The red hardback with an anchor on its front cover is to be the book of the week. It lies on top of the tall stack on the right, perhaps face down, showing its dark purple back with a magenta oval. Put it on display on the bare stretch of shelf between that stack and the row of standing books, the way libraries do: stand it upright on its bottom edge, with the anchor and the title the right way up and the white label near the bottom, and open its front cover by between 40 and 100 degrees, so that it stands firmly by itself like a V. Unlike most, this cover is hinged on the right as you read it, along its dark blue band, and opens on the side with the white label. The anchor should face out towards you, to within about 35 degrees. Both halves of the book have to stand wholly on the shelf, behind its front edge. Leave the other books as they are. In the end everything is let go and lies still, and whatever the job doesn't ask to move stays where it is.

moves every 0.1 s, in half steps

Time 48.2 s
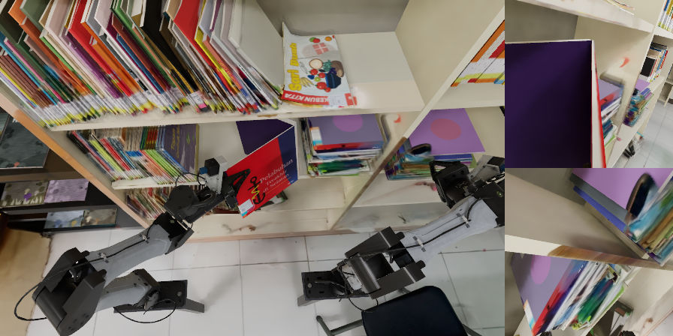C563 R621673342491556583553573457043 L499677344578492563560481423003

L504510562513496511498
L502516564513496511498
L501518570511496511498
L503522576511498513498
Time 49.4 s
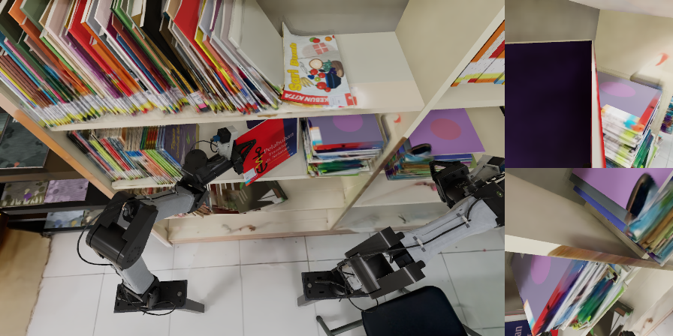C563 R621673342491556583553573457043 L502686372579491561560488421003

L494540530513512515498
L493536522511508515498
L491534519509510515498
L489534519509512515498
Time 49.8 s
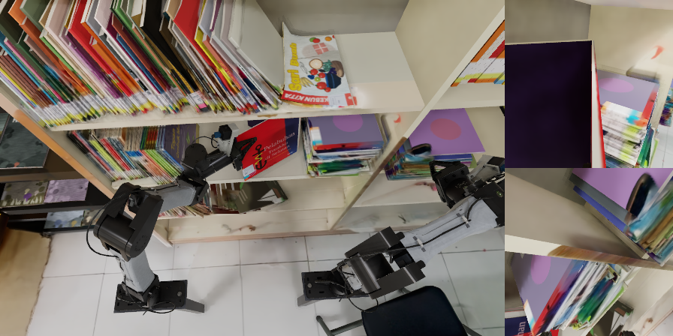C563 R621673342491556583553573457043 L503688375583491555554492416003

L489534521509512515498
L489534517509512515498
L489532517509512513498
L489530517509512513498
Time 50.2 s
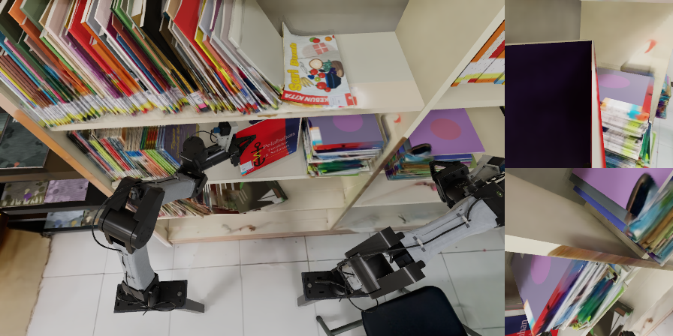C563 R621673342491556583553573457043 L502689378587492548548495412003

L489530515509510513498
L489526511507506511498
L492524505507502511498
L492524505505500508498
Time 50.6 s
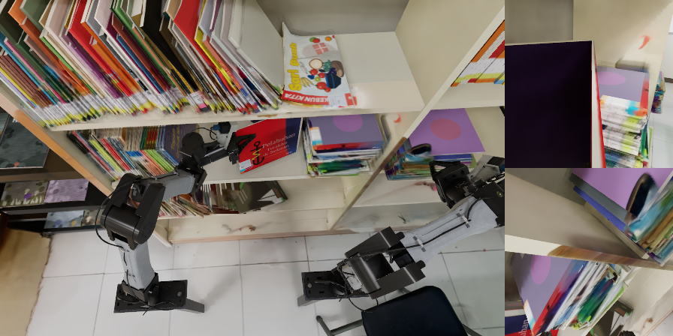C563 R621673342491556583553573457043 L502690379590493544543497410003

L490522505505498508498
L489522507505498508498
L489522507505496508498
L489520507504496506498
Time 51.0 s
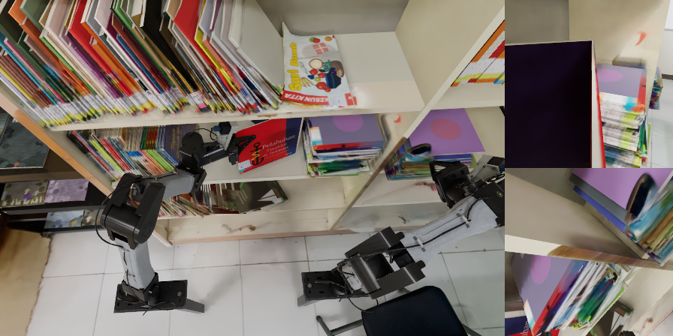C563 R621673342491556583553573457043 L502691379591494542542500409003

L491516507502496504498
L494512506
L496510504
L498508502
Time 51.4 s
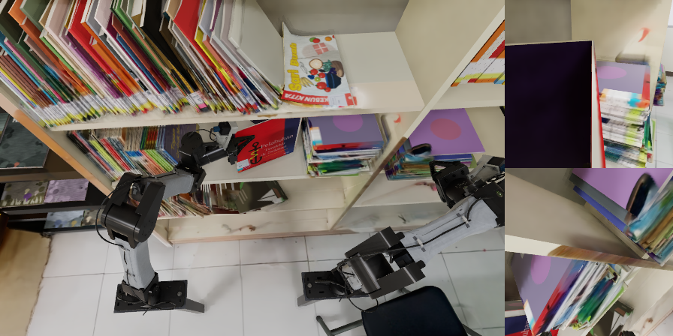C563 R621673342491556583553573457043 L501691380590494542543501410003

L498506500
L498506500
L498506500
L498506500
L498506502
L498506500
L498506500
L498506500
L498506500
L496504500498498500514
L494500498498498500510
L490506495492500501524
L491526489480504501516
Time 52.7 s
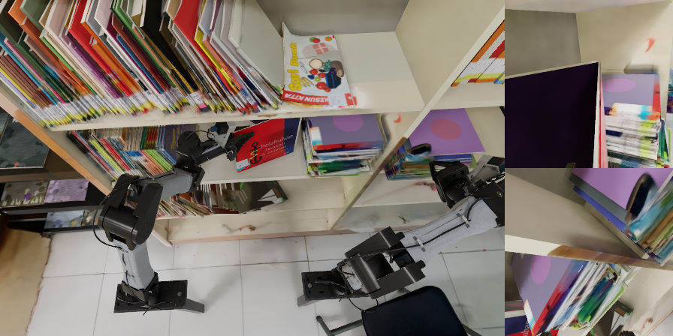C563 R621673342491556583553573457043 L500685381589488545546512412025

L485536483474498500540
L480540477472490500540
L466546464470480500524
L455554459468472498505
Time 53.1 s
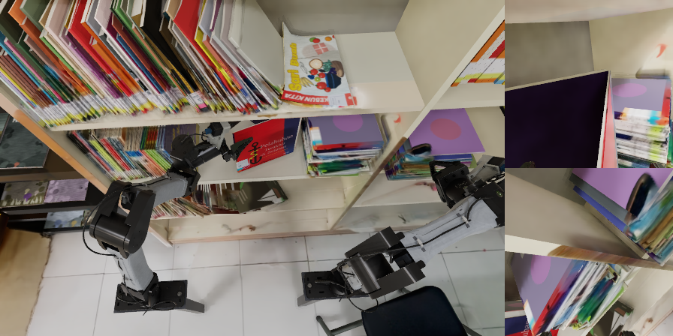C563 R621673342491556583553573457043 L494681378584486553555514418069

L447558448468466498500
L442562442466462498500
L461562457468474498500
L477562448468480496500
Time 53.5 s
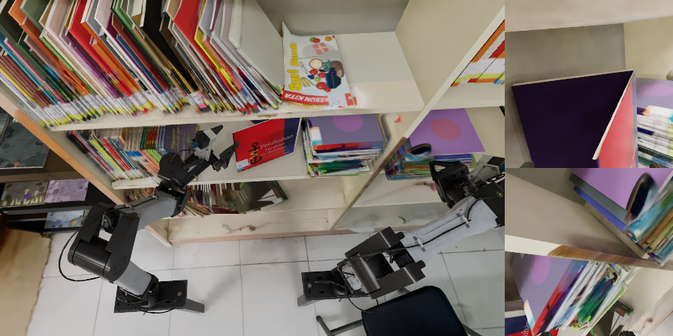C563 R621673342491556583553573457043 L484679371570485570571513431069

L490572439466486498500
L493574431466488498500
L499570452468494498500
L507578460466498500500
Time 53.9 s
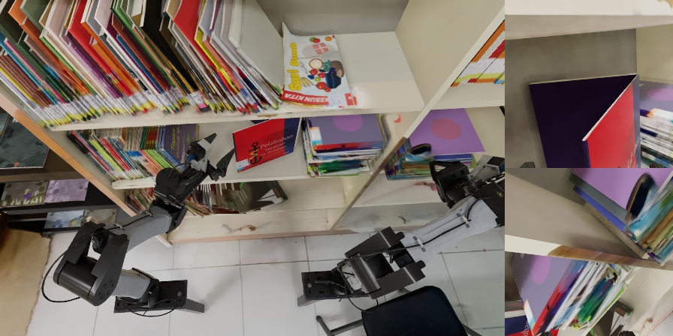C563 R621673342491556583553573457043 L481677364563483576578512439069

L513586461466502500500
L515584455466504500500
L515580457468504500500
L517576461468506500500
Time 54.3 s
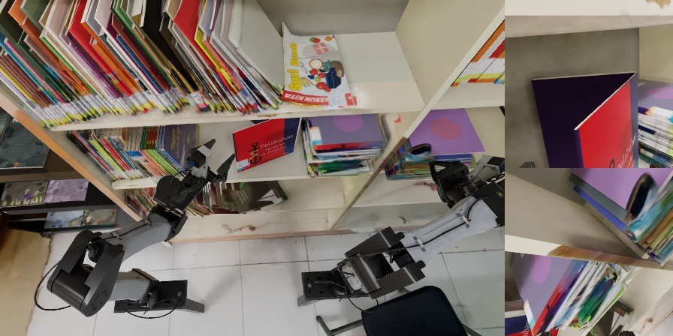C563 R621673342491556583553573457043 L481677359560482578580511441069

L516580465468506502500
L516584467466506502500
L516584467466506502500
L516584469468508502500
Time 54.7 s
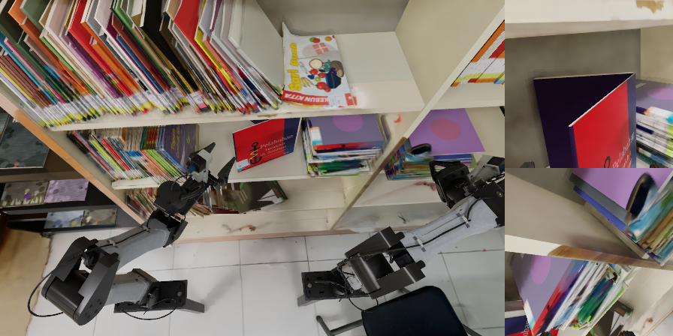C563 R621673342491556583553573457043 L481676356558483580582511443069

L516584475468510502500
L515586479468510502500
L517584479468512502500
L519582479468512502500
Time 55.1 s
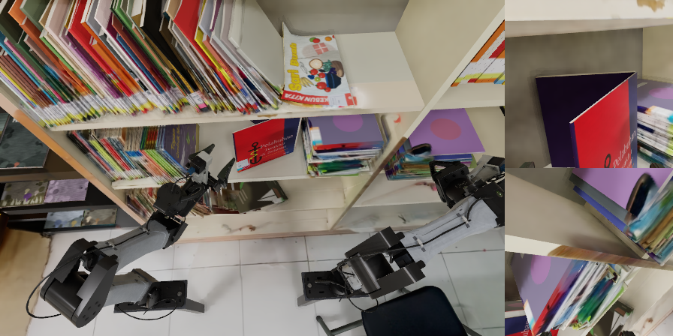C563 R621673342491556583553573457043 L480677356557483581582511444069

L519580479470512502500
L519582481468512502500
L515566487474510500500
L511544491480508497500
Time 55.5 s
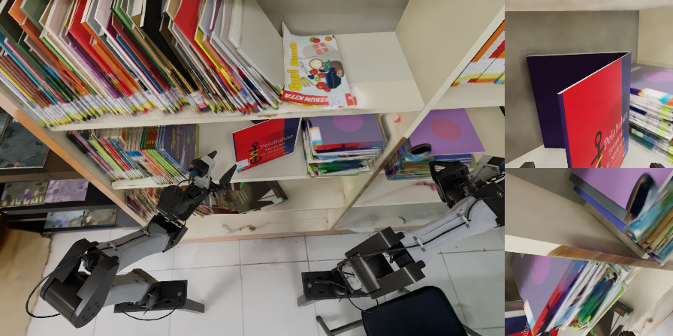C563 R621673342491556583553573457043 L481684354559491580581507442069

L510530495486506497500
L508522497490506499500
L506512498496504500500
L502504498
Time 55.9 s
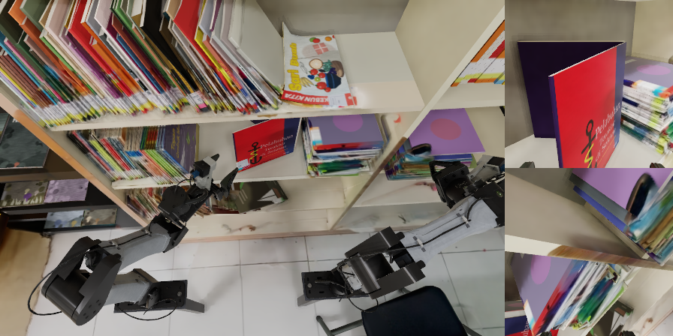C563 R621673342491556583553573457043 L482687353560494579580503440069

hold
hold
L498496502
L498496502
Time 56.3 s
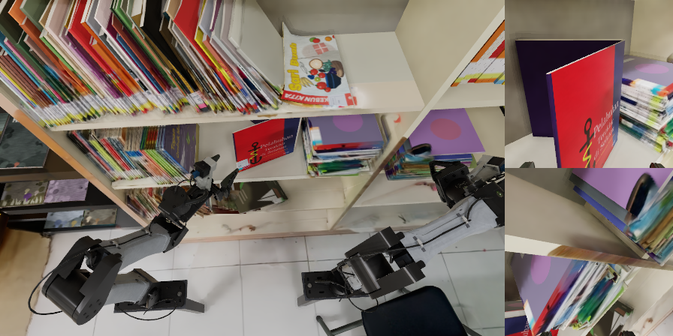C563 R621673342491556583553573457043 L483687353561494579579503439069

hold
hold
hold
hold
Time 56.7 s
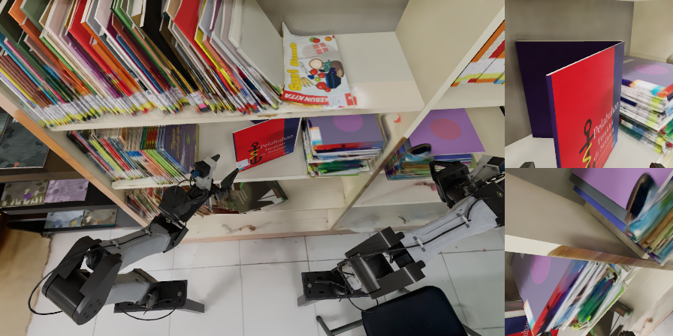C563 R621673342491556583553573457043 L483687353561494579579503439069

hold
hold
hold
hold
